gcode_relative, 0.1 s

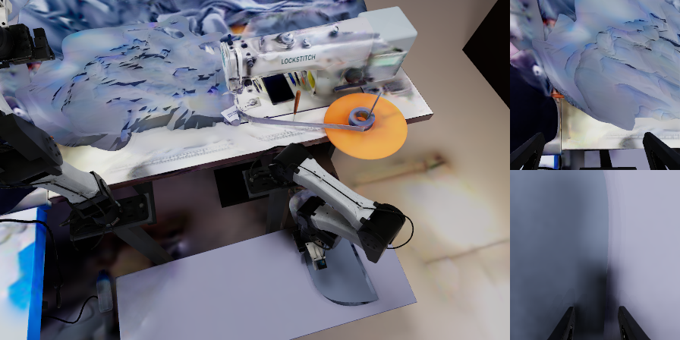R -161 -310 38, -26 1 -96, 1 100 1, 42. L 277 286 643, 49 -1 -87, -1 -100 0, 95. Camera -378 -63 1145, 45 -12 -88, -25 -97 0

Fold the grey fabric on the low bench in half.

T1 G91 G1 X0.0 Y0.0 Z0.0 A0.1 B-0.1 C0.1 S42.9
